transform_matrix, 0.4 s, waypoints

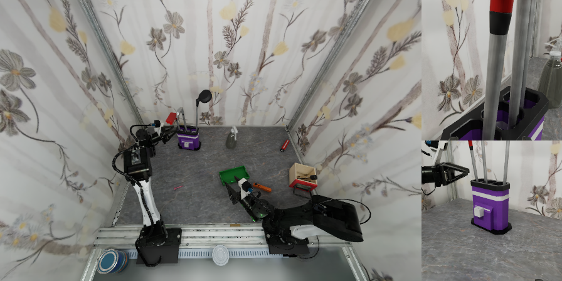R 204 -39 191, 83 55 3, 56 -83 0, 54. L 541 287 197, 50 -87 4, -86 -50 -5, 41. Camera -112 73 897, 63 -2 -78, -1 -100 1
right matrix: -0.024 0.555 0.831 0.204 -0.020 -0.832 0.555 -0.039 0.999 -0.004 0.032 0.191; gripper: 0.054
left matrix: -0.062 -0.864 0.499 0.541 0.015 -0.501 -0.865 0.287 0.998 -0.046 0.044 0.197; gripper: 0.041

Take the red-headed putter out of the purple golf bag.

right matrix: -0.024 0.554 0.832 0.205 -0.020 -0.832 0.554 -0.039 1.000 -0.003 0.031 0.191
left matrix: -0.116 -0.850 0.514 0.552 0.000 -0.517 -0.856 0.270 0.993 -0.099 0.060 0.217; gripper: 0.040
